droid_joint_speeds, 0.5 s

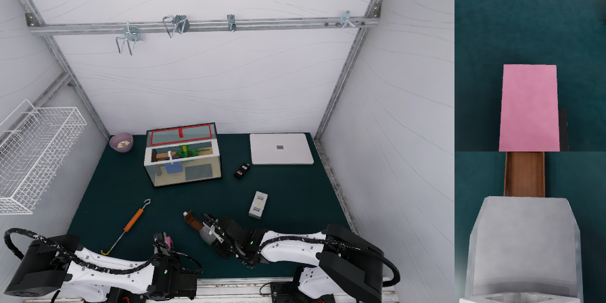R joints 60 78 29 -2 5 6, 172 -30 41, 39 50 -77, 79 -61 0, 58. L joints -89 84 35 -52 -42 -107, 116 144 39, 67 15 -73, 22 -98 0, 38. Camera -129 -75 856, 67 0 -74, -2 -100 -2

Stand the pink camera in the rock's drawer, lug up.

[0.00, 0.00, 0.00, 0.00, 0.00, 0.00, 0.82, 0.00, -0.06, 0.06, -0.12, -0.01, 0.00, 1.00]
